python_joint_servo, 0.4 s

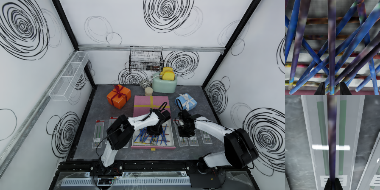R joints 23 83 44 -51 -1 19, 206 -222 37, 2 0 -100, 5 -100 0, 6. L joints -58 115 87 -64 2 -55, 203 -2 62, -4 0 -100, -1 -100 0, 20. Camera -117 97 884, 64 -2 -77, -1 -100 2
right.servo_j([0.405, 1.453, 0.776, -0.886, -0.010, 0.339])
right.gripper.move(0.006)
left.servo_j([-1.005, 2.001, 1.513, -1.121, 0.036, -0.965])
left.gripper.move(0.020)

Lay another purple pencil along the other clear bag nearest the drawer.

right.servo_j([0.403, 1.476, 0.750, -0.864, -0.012, 0.337])
right.gripper.move(0.000)
left.servo_j([-1.004, 2.010, 1.495, -1.109, 0.045, -0.962])
